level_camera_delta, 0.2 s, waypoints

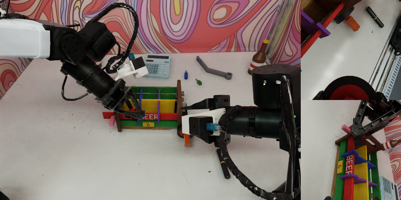R 74 337 303, -82 39 43, 0 -74 67, 39. L -50 355 340, 67 72 -17, 44 -57 -69, 53. Camera 495, -2 68 74, 100 3 0

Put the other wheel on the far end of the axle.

R497493496504495502501 L506509499496499504460
